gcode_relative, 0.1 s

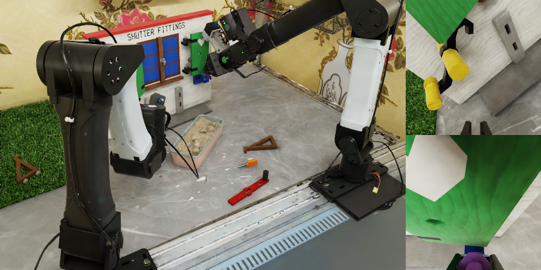R 455 -164 158, 81 16 -57, 20 -98 1, 26. L 352 118 80, 96 -7 -26, -21 -82 -53, 10. Camera -355 291 545, 73 -39 -56, -47 -88 0

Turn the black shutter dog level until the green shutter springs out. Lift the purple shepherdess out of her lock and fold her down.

T1 G91 G1 X-2.2 Y0.0 Z-2.0 A1.0 B-4.0 C0.2 S23.3
T2 G91 G1 X0.0 Y0.0 Z0.0 A0.0 B0.0 C0.0 S9.2
